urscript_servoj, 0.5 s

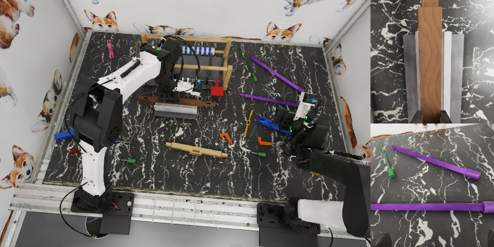R joints 1 84 19 38 1 3, 367 -326 81, 89 -6 -45, -8 -100 -4, 91. L joints -25 120 97 -60 15 67, 380 97 75, 0 -27 -96, -100 2 -1, 17. Camera -33 35 801, 40 3 -92, 8 -100 1
servoj([0.0090, 1.4588, 0.3381, 0.6586, 0.0098, 0.0461]) # right
rq_move(0) # right
servoj([-0.4345, 2.0922, 1.6958, -1.0485, 0.2604, 1.1760]) # left
rq_move(206) # left

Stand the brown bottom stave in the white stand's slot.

servoj([-0.4281, 2.0946, 1.6719, -1.0374, 0.2661, 1.1728]) # left
rq_move(255) # left
